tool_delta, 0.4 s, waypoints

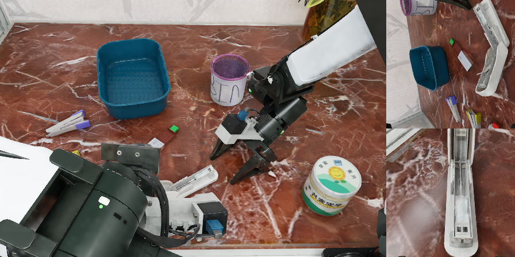R 75 546 365, -70 55 -45, -53 2 85, 66. L -60 385 230, 12 59 80, -5 81 -58, 93. Camera 571, 2 76 65, 100 -2 0

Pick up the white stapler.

R500509510497503500499 L500500500500500500501
